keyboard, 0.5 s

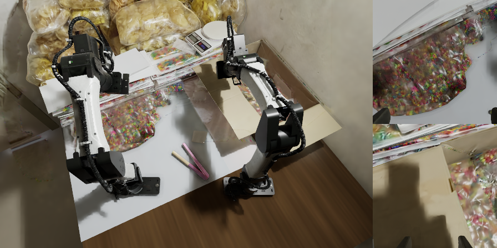R 149 680 633, -12 78 61, 99 3 16, 44. L -264 590 474, 0 89 46, 100 1 -1, 94. Camera 896, -1 88 48, 100 1 0

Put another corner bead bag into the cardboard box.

R> a144 f4 s15 i9 q10 j3 x1
